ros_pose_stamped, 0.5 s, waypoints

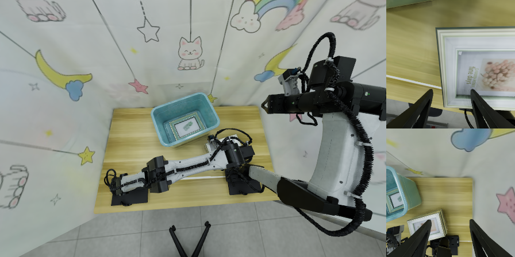R 272 -359 310, 46 -1 -89, -2 -100 0, 67. L 88 -142 93, 4 3 -100, 24 -97 -2, 67. Camera 46 -1 722, 33 -6 -94, -7 -100 4
right_pose: {position: {x: 0.2717, y: -0.3589, z: 0.3098}, orientation: {x: 0.971, y: -0.012, z: 0.238, w: 0.002}}
right_gripper: {position: 0.0669}
left_pose: {position: {x: 0.0877, y: -0.1421, z: 0.0930}, orientation: {x: -0.992, y: -0.121, z: -0.024, w: 0.011}}
left_gripper: {position: 0.0667}

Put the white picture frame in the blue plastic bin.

right_pose: {position: {x: 0.2714, y: -0.3588, z: 0.3100}, orientation: {x: 0.971, y: -0.012, z: 0.238, w: 0.002}}
right_gripper: {position: 0.0677}
left_pose: {position: {x: 0.0822, y: -0.1402, z: 0.0807}, orientation: {x: -0.993, y: -0.121, z: -0.001, w: 0.009}}
left_gripper: {position: 0.0675}
